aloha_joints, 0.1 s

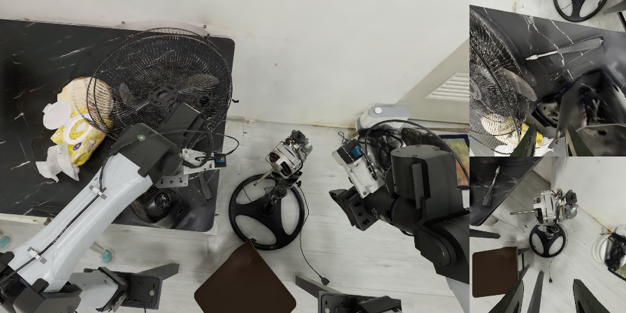R joints 20 73 81 -70 -9 -17, 263 -184 264, 39 32 -86, 64 -77 1, 50. L joints -29 96 87 -74 -11 52, 302 178 172, 20 11 -97, -97 -15 -21, 31. Camera 134 23 820, 30 3 -95, 9 -100 0
[-0.510, 1.674, 1.513, -1.287, -0.190, 0.910, 0.33, 0.354, 1.267, 1.413, -1.215, -0.163, -0.302, 0.55]

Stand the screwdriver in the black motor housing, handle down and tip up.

[-0.538, 1.751, 1.554, -1.255, -0.249, 1.113, 0.33, 0.354, 1.267, 1.413, -1.215, -0.163, -0.302, 0.55]
